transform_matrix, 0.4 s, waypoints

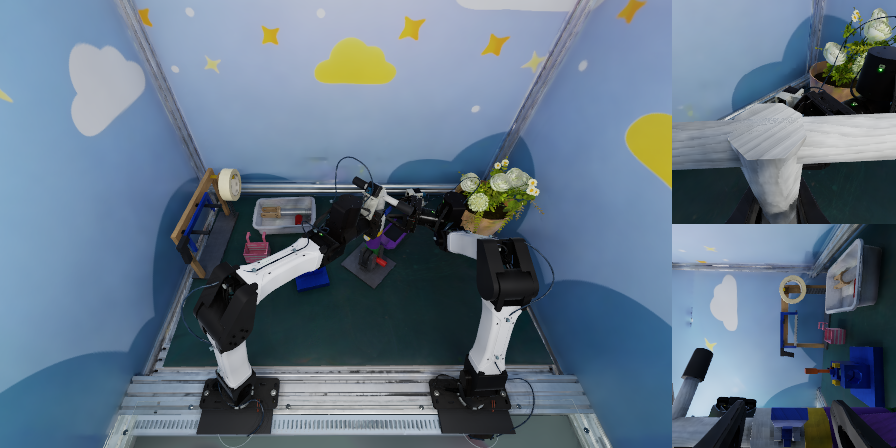R 469 -120 224, 26 96 0, 1 0 -100, 58. L 412 -71 285, 73 -64 -26, -66 -75 0, 24. Camera -142 54 870, 65 0 -76, 0 -100 0
right matrix: 0.964 0.007 0.265 0.469 -0.264 -0.004 0.964 -0.120 0.007 -1.000 -0.003 0.224; gripper: 0.058
left matrix: 0.196 -0.659 0.726 0.412 -0.170 -0.752 -0.636 -0.071 0.966 0.001 -0.260 0.285; gripper: 0.024

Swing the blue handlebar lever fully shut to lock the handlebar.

right matrix: 0.964 -0.001 0.266 0.469 -0.266 -0.006 0.964 -0.120 0.001 -1.000 -0.006 0.224; gripper: 0.053
left gripper: 0.000
